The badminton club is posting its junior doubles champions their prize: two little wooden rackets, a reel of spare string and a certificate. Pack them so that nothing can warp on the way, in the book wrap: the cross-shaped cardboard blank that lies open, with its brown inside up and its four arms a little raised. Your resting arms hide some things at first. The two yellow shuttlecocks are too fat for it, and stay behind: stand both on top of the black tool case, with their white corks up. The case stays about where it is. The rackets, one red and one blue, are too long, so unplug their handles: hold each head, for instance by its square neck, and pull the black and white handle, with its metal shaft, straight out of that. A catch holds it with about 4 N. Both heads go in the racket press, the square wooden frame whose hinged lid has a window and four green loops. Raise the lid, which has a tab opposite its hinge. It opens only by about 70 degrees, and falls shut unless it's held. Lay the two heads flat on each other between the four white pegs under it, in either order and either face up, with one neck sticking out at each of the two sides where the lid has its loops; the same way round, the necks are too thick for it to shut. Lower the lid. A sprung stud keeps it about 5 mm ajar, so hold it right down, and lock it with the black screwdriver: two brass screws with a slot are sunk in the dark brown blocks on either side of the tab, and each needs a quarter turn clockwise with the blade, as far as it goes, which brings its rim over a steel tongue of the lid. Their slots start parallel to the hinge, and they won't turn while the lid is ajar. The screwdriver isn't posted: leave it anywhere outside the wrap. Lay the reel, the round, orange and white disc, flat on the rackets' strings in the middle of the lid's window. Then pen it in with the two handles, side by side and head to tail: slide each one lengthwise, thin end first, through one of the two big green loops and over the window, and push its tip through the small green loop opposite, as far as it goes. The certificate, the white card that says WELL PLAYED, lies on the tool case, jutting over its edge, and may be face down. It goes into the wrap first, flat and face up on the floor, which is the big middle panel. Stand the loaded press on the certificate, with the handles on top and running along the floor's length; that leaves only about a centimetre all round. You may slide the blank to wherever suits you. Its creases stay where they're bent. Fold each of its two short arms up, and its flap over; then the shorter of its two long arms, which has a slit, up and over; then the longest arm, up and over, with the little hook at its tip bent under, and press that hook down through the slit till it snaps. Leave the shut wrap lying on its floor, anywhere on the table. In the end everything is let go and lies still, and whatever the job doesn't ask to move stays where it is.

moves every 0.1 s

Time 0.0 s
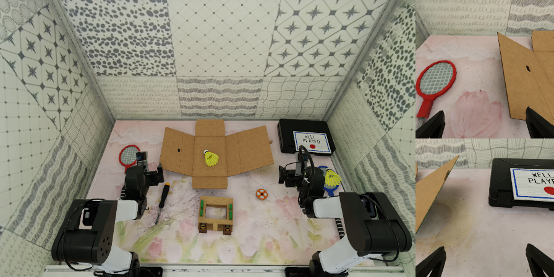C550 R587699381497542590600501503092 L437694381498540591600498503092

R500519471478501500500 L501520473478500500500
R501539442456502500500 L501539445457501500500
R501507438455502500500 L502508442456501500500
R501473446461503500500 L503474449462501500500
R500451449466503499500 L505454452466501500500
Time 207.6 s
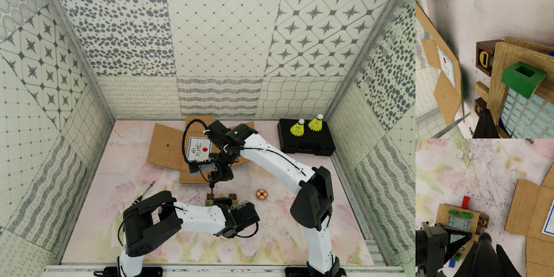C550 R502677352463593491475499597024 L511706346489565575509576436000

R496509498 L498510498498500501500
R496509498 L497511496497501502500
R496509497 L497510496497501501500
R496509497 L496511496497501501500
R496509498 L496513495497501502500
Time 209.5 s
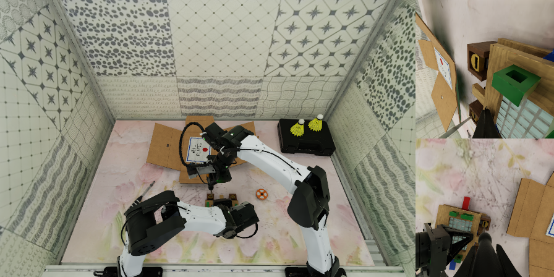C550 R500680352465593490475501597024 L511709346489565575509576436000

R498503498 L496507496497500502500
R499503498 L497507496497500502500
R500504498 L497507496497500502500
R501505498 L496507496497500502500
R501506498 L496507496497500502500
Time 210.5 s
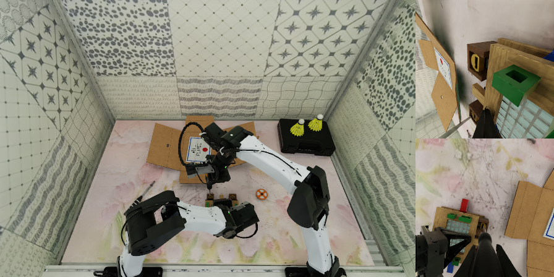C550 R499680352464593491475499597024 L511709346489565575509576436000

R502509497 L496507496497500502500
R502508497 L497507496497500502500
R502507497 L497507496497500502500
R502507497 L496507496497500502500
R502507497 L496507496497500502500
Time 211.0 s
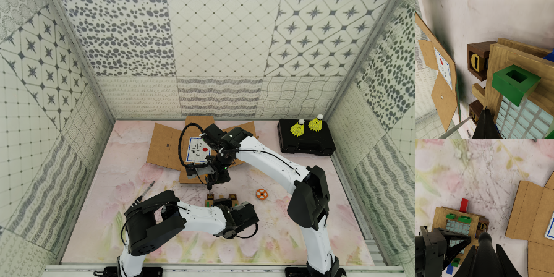C550 R499681352464593491475500597024 L511709346489565575509576436000

R502505497 L496507496497500502500
R502505497 L496507496497500502500
R502505497 L496507496497500502500
R502505497 L497507496497500502500
R504504497498499500490 L496507496497500502500
R505503497 L496507496497500502500
R505502496 L496507496497500502500
R505501496 L497507496497500502500
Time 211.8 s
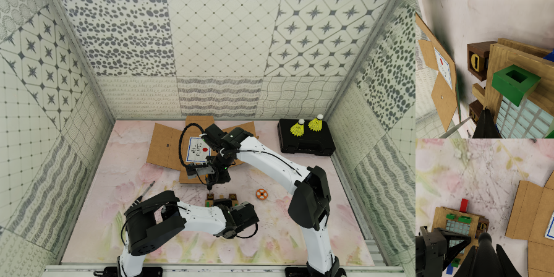C550 R499681352464593492475499597024 L511709346489565575509576436000

R504501495 L496507496497500502500
R504501495 L496507496497500502500
R503501494 L496507496497500502500
R504501495 L496507496497500502500
R504501495 L497507496497500502500
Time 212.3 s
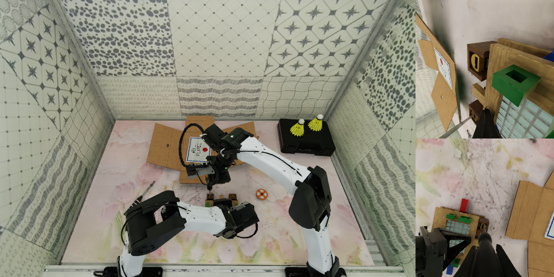C550 R499681352464593492475499597024 L511709346489565575509576436000

R504502495 L497507496497500502500
R504502495 L497507496497500502500
R503503495 L496507496497500502500
R503504496 L496507496497500502500
R502504496 L496507496497500502500
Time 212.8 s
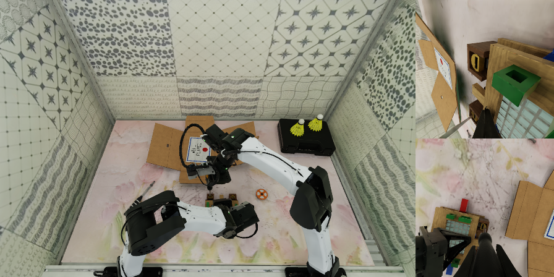C550 R500681352463593492475498597024 L511709346489565575509576436000

R502505497 L496507496497500502500
R501505497 L497507496497500502500
R501505497 L496507496497500502500
R501505497 L497507496497500502500
R501505497 L497507496497500502500
R501505497 L496507496497500502500
R501505497 L497507496497500502500
R501505497 L496507496497500502500
R501505497 L496507496497500502500
R501505497 L496507496497500502500
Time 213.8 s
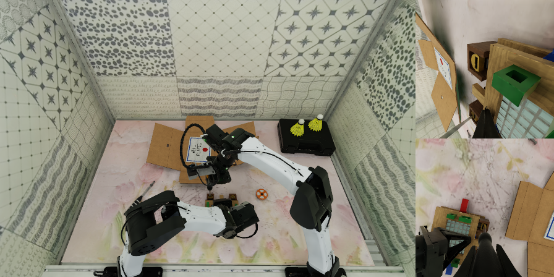C550 R500681352463592492474498597024 L511709346489565575509576436000

R501505497 L496507496497500502500
R501505497 L496507496497500502500
R501505498 L496507496497500502500
R502505499 L497507496497500502500
R501505498 L496507496497500502500
R501501499 L497507496497500502500
R501498501497500498490 L497507496497500502500
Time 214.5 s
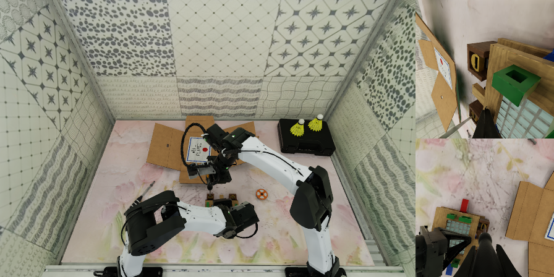C550 R500681352462592491474499597024 L511709346489565575509576436000

R501497501497500498490 L496507496497500502500
R502496499 L496507496497500502500
R502496497 L496507496497500502500
R503496497 L496507496497500502500
R501495500 L497507496497500502500
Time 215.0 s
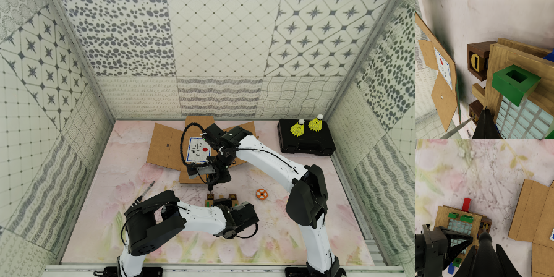C550 R500682352464592487474503596024 L511709346489565575509576436000

R501493499 L496507496497500502500
R501493499 L496507496497500502500
R501493499 L496507496497500502500
R501493499 L496507496497500502500
R501493499 L497507496497500502500
R501493499 L497507496497500502500
R501493499 L496507496497500502500
R501493499 L496507496497500502500
R501494500 L497507496497500502500
R501494500 L497507496497500502500
R501494500 L496507496497500502500
R501494500 L496507496497500502500
R501494500 L497507496497500502500
R501495500 L496507496497500502500
R500496500 L496507496497500502500
R500498501 L497507496497500502500
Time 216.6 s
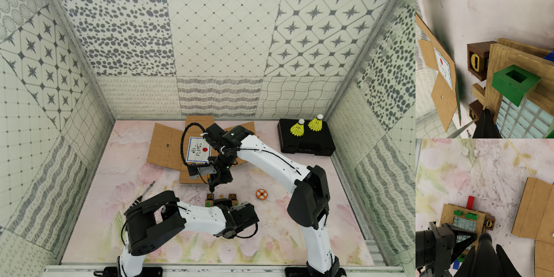C550 R502681350466593486475505597024 L511709346489565575509576436000

R495500506503500502490 L497507496497500502500
R493500509504500504490 L496507496497500502500
R493500509504500504490 L496507496497500502500
R494500507503500503490 L497507496497500502500
R496500505502500502490 L497507496497500502500
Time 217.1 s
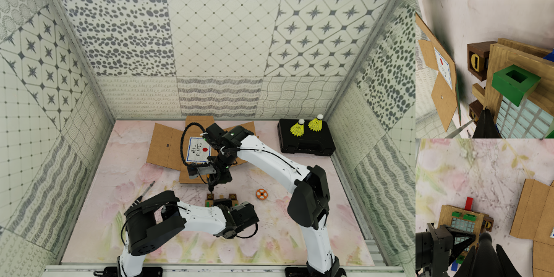C550 R501680351464593487475503597024 L511709346489565575509576436000

R498500503 L496507496497500502500
R499500502 L496507496497500502500
L497507496497500502500
L496507496497500502500
R500501500 L496507496497500502500
R500501501 L497507496497500502500
R500502501 L496507496497500502500
R499501502 L497507496497500502500
R499501501 L496507496497500502500
R498501501 L496507496497500502500
R498501502 L496507496497500502500
R498501502 L496507496497500502500
R498501502 L497507496497500502500
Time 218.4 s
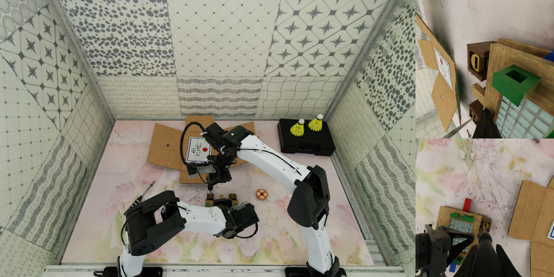C550 R500680352463592488475502597024 L511709346489565575509576436000

R499502501 L496507496497500502500
R499504500 L497507496497500502500
R499504500 L496507496497500502500
R500504500 L496507496497500502500
R500504500 L497507496497500502500
R500504500 L496507496497500502500
R500504500 L497507496497500502500
R500502500 L496507496497500502500
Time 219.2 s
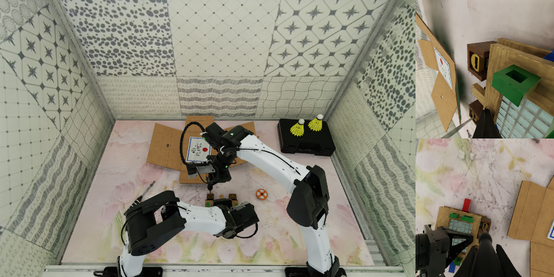C550 R500680352464592488475502597023 L511709346489565575509576436000

L496507496497500502500
L497507496497500502500
L496507496497500502500
L496507496497500502500
R500501500 L497507496497500502500
L496507496497500502500
R500502500 L496507496497500502500
R500503499 L496507496497500502500
R501503499 L497507496497500502500
R501504499 L497507496497500502500
R501505499 L496507496497500502500
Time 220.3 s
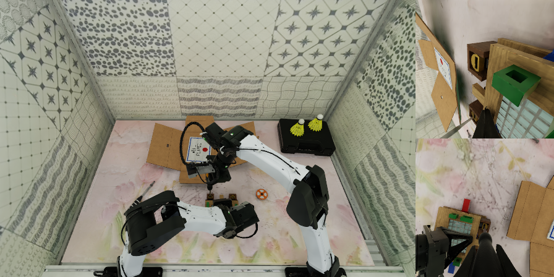C550 R500681352463592489475502597023 L511709346489565575509576436000

R501506498 L496507496497500502500
R502507498 L497507496497500502500
R502508497 L497507496497500502500
R502506497 L497507496497500502500
R502506497 L496507496497500502500
R502506498 L496507496497500502500
R503506498 L496507496497500502500
R502506498 L497507496497500502500
R502506497 L496507496497500502500
R502506497 L497507496497500502500
R502506498 L496507496497500502500
R503505497 L497507496497500502500
R503504496 L496507496497500502500
R503503495 L496507496497500502500
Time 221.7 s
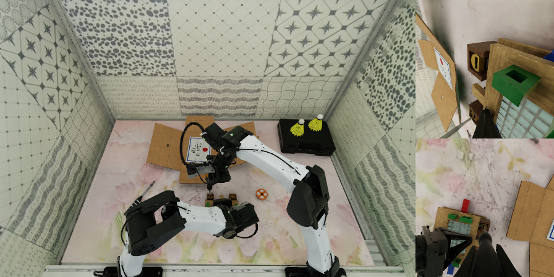C550 R499681352463592489475502597023 L511709346489565575509576436000

R503503495 L497507496497500502500
R504502495 L497507496497500502500
R504502495 L497507496497500502500
R504502495 L496507496497500502500
R504502495 L496507496497500502500
R505502495 L497507496497500502500
R504501496 L497507496497500502500
R502497498 L496507496497500502500
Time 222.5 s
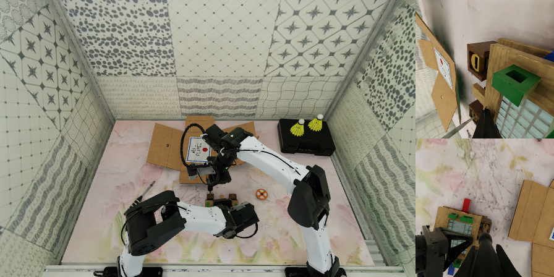C550 R500682352463592488474502597023 L511709346489565575509576436000

R502497498 L496507496497500502500
R502497498 L497507496497500502500
R502497498 L497507496497500502500
R502497499 L497507496497500502500
R502497499 L496507496497500502500
R502497499 L496507496497500502500
R502497499 L496507496497500502500
R501497499 L497507496497500502500
R501497499 L496507496497500502500
R501497499 L496507496497500502500
R501497499 L496507496497500502500
R501497499 L497507496497500502500
R500497499 L496507496497500502500
R500497499 L496507496497500502500
R500500500500502501490 L496507496497500502500
R499502501501504502490 L497507496497500502500
R499503501500511502490 L496507496497500502500
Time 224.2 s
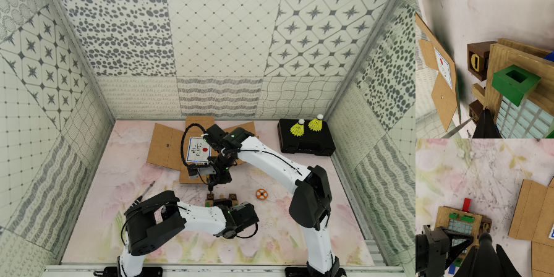C550 R500681351463592490476501597023 L511709346489565575509576436000

R499504502500517501490 L496507496497500502500
R498505502499523500490 L497507496497500502500
R497505502499527500490 L496507496497500502500
R497505503499530499490 L496507496497500502500
R497505503499531499490 L496507496497500502500
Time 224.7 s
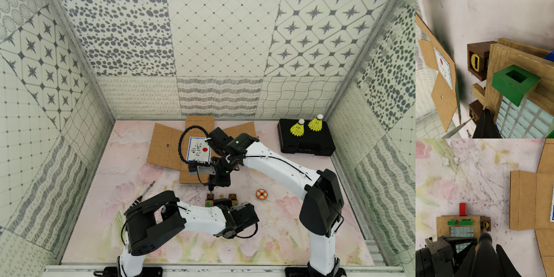C550 R501681351462592499502502600023 L511709346489565575509576436000

R497506503499532500490 L496507496497500502500
R495507508501532500490 L497507496497500502500
R493503515504533502490 L496507496497500502500
R491503517505533502490 L496507496497500502500
R491503517505533502490 L496507496497500502500
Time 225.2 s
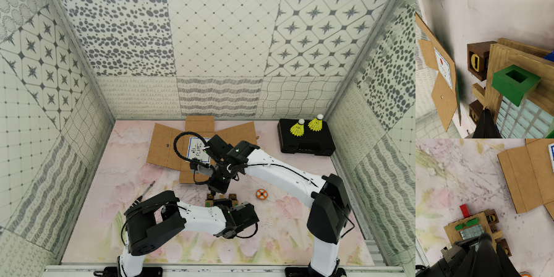C550 R503682348468594508538505593023 L511709346489565575509576436000

R491503517505533502490 L497507496497500502500
R492503517505533503490 L497507496497500502500
R493503517506533503490 L496507496497500502500
R493503516506533503490 L496507496497500502500
R492503516506533502490 L496507496497500502500
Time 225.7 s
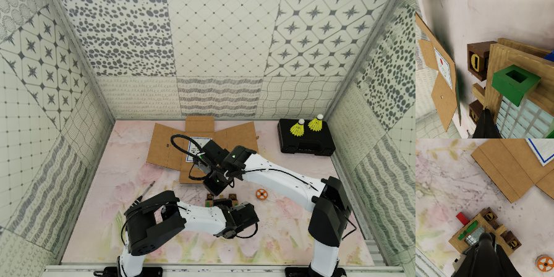C550 R503682348475595519568503573023 L511709346489565575509576436000

R492503516506533502490 L497507496497500502500
R493503517506533502490 L497507496497500502500
R493503518506533502490 L497507496497500502500
R492505518506533501490 L497507496497500502500
R492508518505533500490 L496507496497500502500
